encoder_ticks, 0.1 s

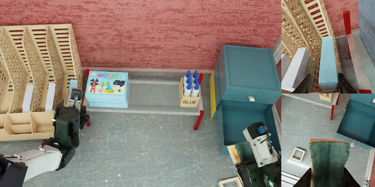R joints -7 59 79 -78 -14 -21, 222 -290 284, 53 17 -83, 31 -95 0, 48. L joints -19 106 52 34 -30 11, 492 226 125, 93 21 -32, 9 -93 -35, 48. Camera -22 -14 925, 58 -1 -82, 2 -100 2
1971,2719,2946,1157,1886,1812,48,1835,3258,2634,2437,1711,2170,48

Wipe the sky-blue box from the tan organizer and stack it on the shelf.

1971,2718,2943,1156,1876,1807,42,1848,3291,2662,2459,1734,2178,48
